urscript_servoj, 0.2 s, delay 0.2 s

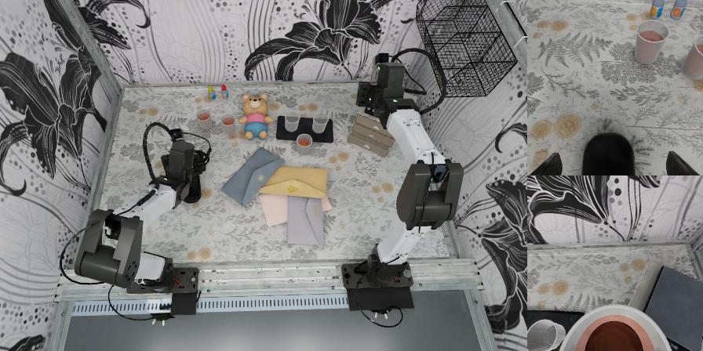R joints -1 101 84 -19 3 2, 518 -318 231, 81 -5 -59, -6 -100 0, 50. L joints -16 80 35 5 -18 -16, 368 259 112, 80 12 -59, 14 -99 0, 76. Camera -166 21 995, 46 -1 -89, -3 -100 0
servoj([-0.0111, 1.7710, 1.4734, -0.3372, 0.0446, 0.0425]) # right
rq_move(118) # right
servoj([-0.2709, 1.3939, 0.6040, 0.0940, -0.3124, -0.2858]) # left
rq_move(47) # left

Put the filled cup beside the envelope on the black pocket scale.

servoj([-0.0469, 1.7742, 1.5046, -0.3674, 0.0203, 0.0143]) # right
rq_move(124) # right
rq_move(46) # left
